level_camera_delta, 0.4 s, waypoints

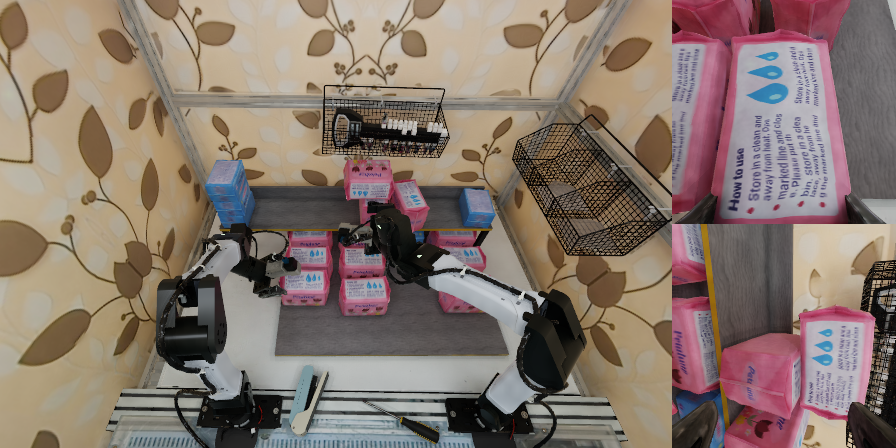R 96 625 540, -23 38 90, 2 -92 39, 92. L -142 780 430, 66 75 5, 0 8 -100, 66. Camera 882, 0 77 64, 100 0 0

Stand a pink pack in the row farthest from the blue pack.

R499496508508503501501 L508504487492500491460
